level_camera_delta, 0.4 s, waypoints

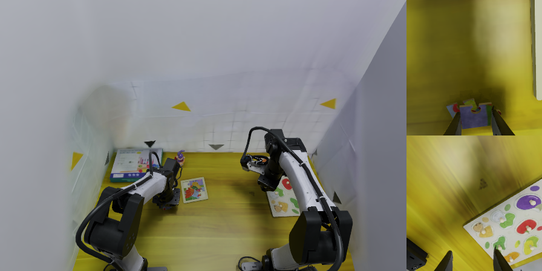R 247 739 354, 0 100 2, 53 -2 85, 38. L -129 882 334, 1 100 3, 100 -1 -6, 28. Camera 903, 1 78 62, 100 -2 0

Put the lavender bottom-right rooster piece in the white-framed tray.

R500500500500500500499 L535465569502553502496
